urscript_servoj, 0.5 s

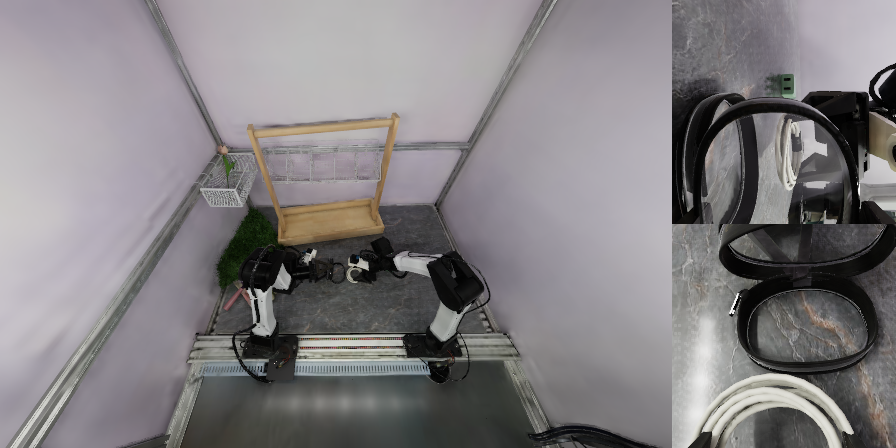R joints 28 105 53 -12 -41 -49, 283 -32 47, 1 73 -68, 100 -6 -5, 61. L joints -10 118 28 64 66 -59, 299 96 55, 21 -96 -17, -6 -19 98, 71. Camera -103 50 884, 63 1 -78, -1 -100 -1
servoj([0.4927, 1.8301, 0.9331, -0.2162, -0.7124, -0.8471]) # right
rq_move(83) # right
servoj([-0.1756, 2.0556, 0.4844, 1.1248, 1.1512, -1.0332]) # left
rq_move(56) # left

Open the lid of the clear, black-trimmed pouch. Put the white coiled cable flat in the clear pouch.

servoj([0.4949, 1.7970, 0.9394, -0.1938, -0.7204, -0.8380]) # right
rq_move(102) # right
servoj([-0.1918, 2.0701, 0.4777, 1.1118, 1.1699, -1.0621]) # left
rq_move(75) # left
